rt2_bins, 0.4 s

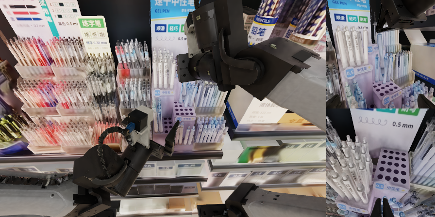R 311 -91 339, 89 14 -44, 18 -98 5, 5. L 189 -12 249, 83 -52 20, -53 -85 -2, 93. Camera -84 -1 544, 72 -5 -69, -4 -100 2

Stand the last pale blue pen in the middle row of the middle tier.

0 132 128 106 128 128 128 255 128 128 128 128 128 128 0
